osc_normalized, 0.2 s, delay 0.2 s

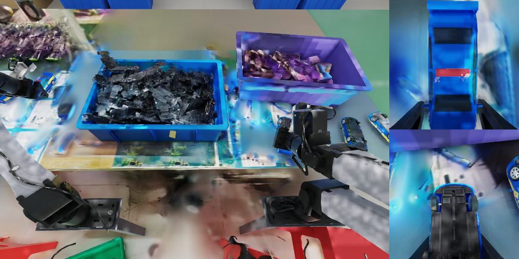R 236 -320 23, 67 -19 -71, -25 -97 1, 50. L 440 617 15, 44 -4 -90, -12 -99 -2, 69. Camera -84 0 556, 54 -2 -84, -1 -100 1

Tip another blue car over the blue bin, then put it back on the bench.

[0.000, 0.019, 0.247, 0.002, -0.014, -0.001, 0.85, -0.058, 0.004, 0.138, -0.012, 0.014, 0.005, -0.53]
